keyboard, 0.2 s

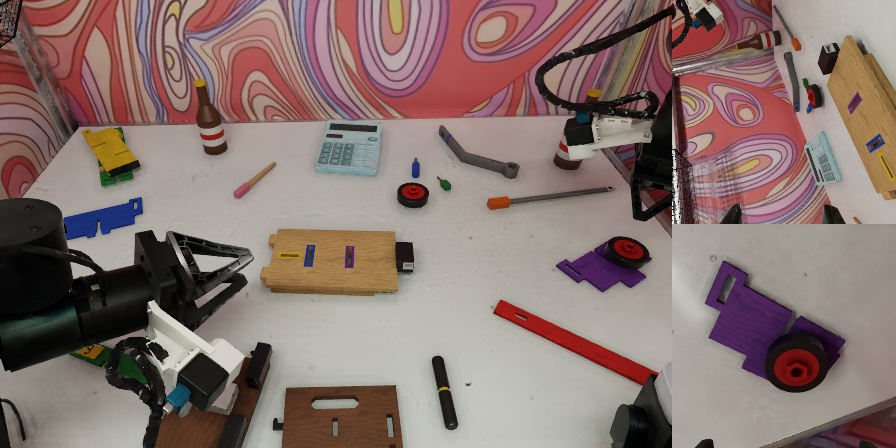R 392 372 445, 3 100 1, 49 -2 87, 63. L -110 332 296, 78 28 57, -34 94 0, 37. Camera 495, -2 68 74, 100 3 0

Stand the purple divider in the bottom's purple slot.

R> d7 r1 e1
